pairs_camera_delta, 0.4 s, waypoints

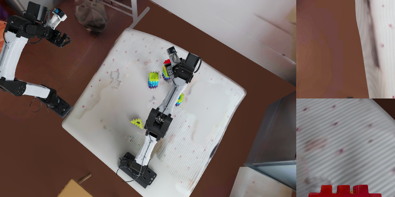R 118 -186 1167, -33 -42 84, 90 -42 14, 52. L -420 -305 1064, 29 -10 95, 80 57 -19, 94. Camera 1234, 0 -31 -95

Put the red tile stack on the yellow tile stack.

R: position x=+1 y=+2 z=+4 rotation rx=-0.5 ry=+0.0 rz=+0.3 grip=-14 | L: position x=+0 y=+0 z=+0 rotation rx=+0.0 ry=+0.0 rz=+0.1 grip=+1
